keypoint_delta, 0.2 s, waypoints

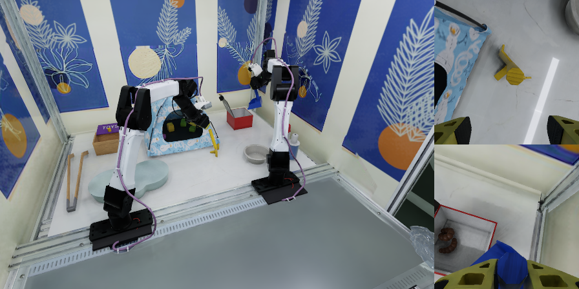R 212 421 1252, -27 65 71, 81 -25 53, 16. L -68 511 937, 47 86 19, 66 -20 -72, 54. Camera 670, 0 55 84, 100 0 0

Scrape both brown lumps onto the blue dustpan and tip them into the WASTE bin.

R513513434445464488415476478 L439482445493511505445521481
